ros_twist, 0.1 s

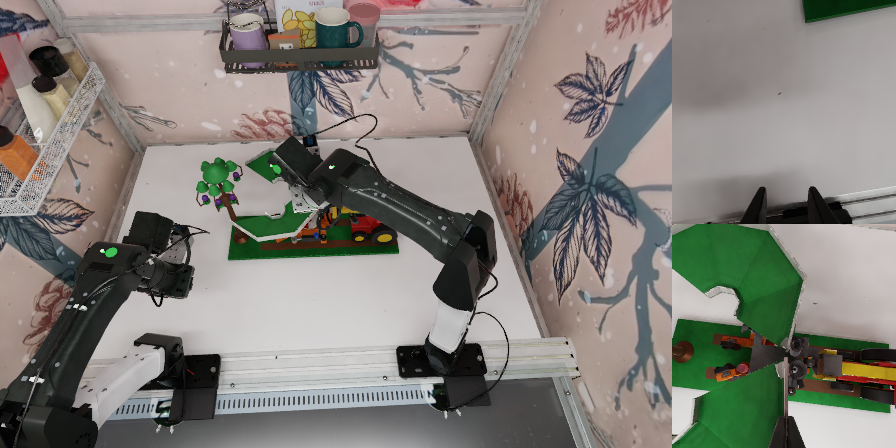R 315 -27 254, 60 6 -80, 12 -99 2, 2. L 158 274 141, 26 -5 -97, -18 -98 0, 27. Camera -193 -48 893, 55 -3 -83, -4 -100 0

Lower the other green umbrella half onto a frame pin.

right_twist: {linear: {x: 0.000, y: 0.002, z: -0.011}, angular: {x: 0.00, y: 0.00, z: 0.00}}
right_gripper: {position: 0.000}
left_twist: {linear: {x: 0.000, y: 0.000, z: 0.000}, angular: {x: 0.00, y: 0.00, z: 0.00}}
left_gripper: {position: 0.027}
